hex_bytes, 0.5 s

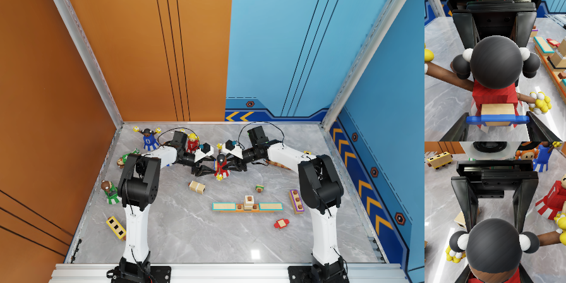R 55 787 535, -86 50 -1, 1 4 100, 40. L 6 801 534, 92 39 -2, -2 -2 -100, 63. Camera 883, 0 77 64, 100 0 0

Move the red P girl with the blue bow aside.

8018037FE7FE7FD80DFFF8298078237DF81480AC2B
